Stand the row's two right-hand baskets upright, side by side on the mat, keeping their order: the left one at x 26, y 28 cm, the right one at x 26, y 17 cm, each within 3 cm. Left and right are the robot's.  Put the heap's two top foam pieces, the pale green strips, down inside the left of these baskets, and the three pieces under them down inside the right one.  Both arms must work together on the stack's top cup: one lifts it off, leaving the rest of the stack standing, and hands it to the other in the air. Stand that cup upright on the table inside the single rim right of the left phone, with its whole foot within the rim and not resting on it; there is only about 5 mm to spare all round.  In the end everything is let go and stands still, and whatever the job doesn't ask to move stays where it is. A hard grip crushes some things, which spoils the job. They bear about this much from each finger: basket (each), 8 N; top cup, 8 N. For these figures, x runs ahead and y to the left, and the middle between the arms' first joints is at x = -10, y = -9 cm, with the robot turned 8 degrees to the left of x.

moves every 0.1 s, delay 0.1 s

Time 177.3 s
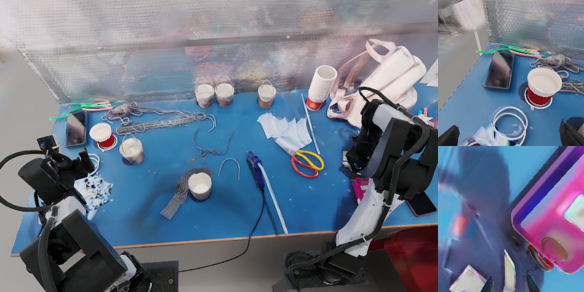C557 R617700357513597482426497432025 L386668354468535588594500535088

hold
R499504501
R499508502
R499510500
R499512499
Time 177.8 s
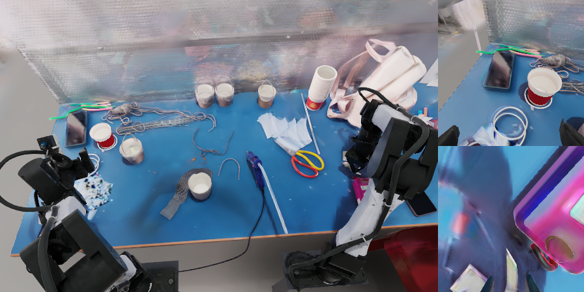C557 R617700357513598483426498432025 L386668354468535588594500535088

R499510498
R499508498
R499507498
R499507498
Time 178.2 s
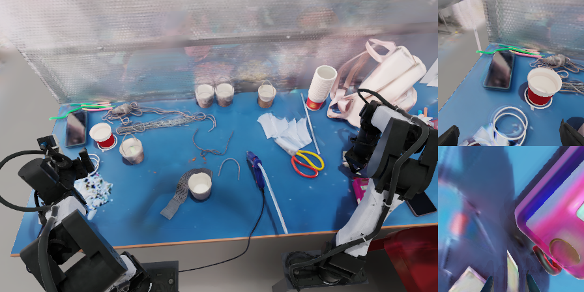C557 R617701358513598484426499432025 L386668354468535588594500535088

R499507498
R499507498
R499506498498500501495
R499505498498500501495
R499503499499500500494
R500501499500500500494
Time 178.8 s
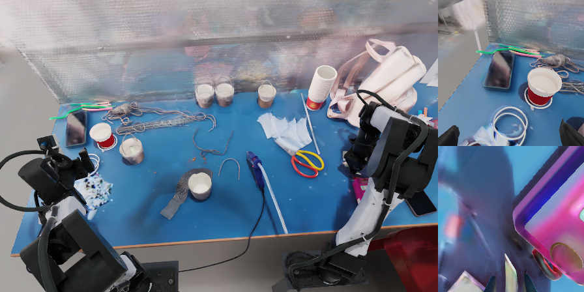C557 R617703357513598483426498432020 L386668354468535588594500535088

R500500500500500500494
R500500500500500500494
R500500501500500500495
R500500501500500500495
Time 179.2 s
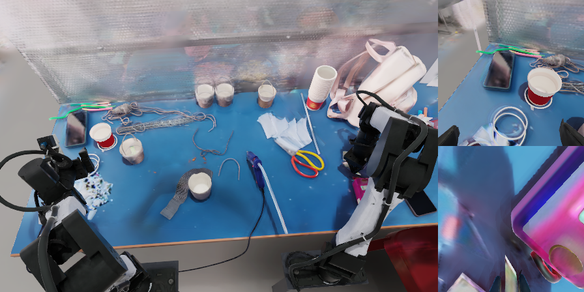C557 R616703357513598482426497432013 L386668354468535588594500535088

R500499501500500500495
R500499501500500500495
R500499501500500500507
R501500501
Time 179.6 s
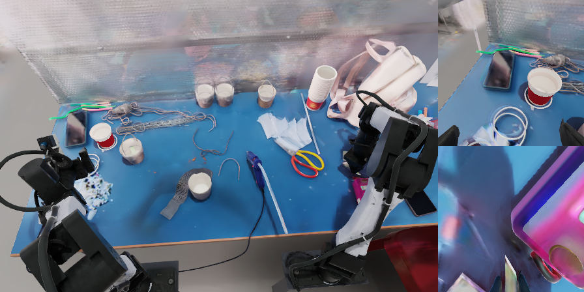C557 R616703357513598482426497432012 L386668354468535588594500535088

hold
hold
R502495502
R504491503
R505483505
